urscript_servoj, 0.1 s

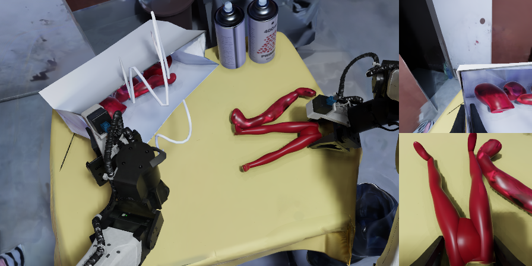R joints -21 127 80 -55 -52 -105, 374 -234 17, 16 79 -59, 98 -22 -2, 56. L joints -26 81 37 33 -57 0, 387 200 222, 85 52 -10, 50 -85 -16, 6. Camera 9 -10 861, 45 3 -89, -19 -97 -12
servoj([-0.3704, 2.2222, 1.3895, -0.9669, -0.9162, -1.8315]) # right
rq_move(104) # right
servoj([-0.4503, 1.4205, 0.6492, 0.5818, -0.9921, -0.0050]) # left
rq_move(239) # left

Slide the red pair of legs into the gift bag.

servoj([-0.3749, 2.1996, 1.4061, -1.0063, -0.9090, -1.8365]) # right
rq_move(123) # right
rq_move(254) # left
